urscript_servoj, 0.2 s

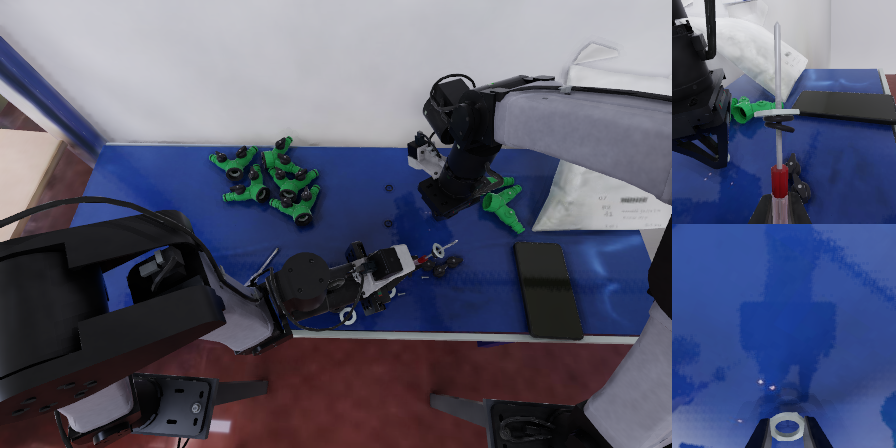R joints 23 117 85 -58 0 -9, 342 -159 23, -3 -1 -100, 54 -84 -1, 20. L joints -59 117 31 80 8 8, 218 -89 78, 38 -92 -13, -92 -37 -13, 10. Camera 58 0 549, 43 6 -90, 7 -100 -4
servoj([0.4066, 2.0465, 1.4782, -1.0186, 0.0061, -0.1655]) # right
rq_move(199) # right
servoj([-1.0211, 2.0475, 0.5403, 1.3947, 0.1483, 0.1396]) # left
rq_move(227) # left

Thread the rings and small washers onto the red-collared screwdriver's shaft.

servoj([0.3835, 1.8596, 1.5140, -1.1934, -0.1118, -0.1089]) # right
rq_move(215) # right
rq_move(255) # left
